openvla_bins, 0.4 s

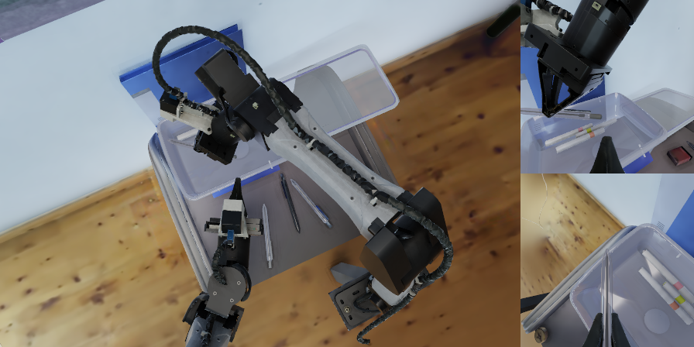R -111 -52 722, -59 24 77, 27 -84 47, 9. L -40 20 702, 6 -98 19, 100 6 0, 0. Camera 864, 0 -17 -98

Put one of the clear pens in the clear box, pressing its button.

128 128 128 127 128 128 0 133 111 132 127 128 128 0
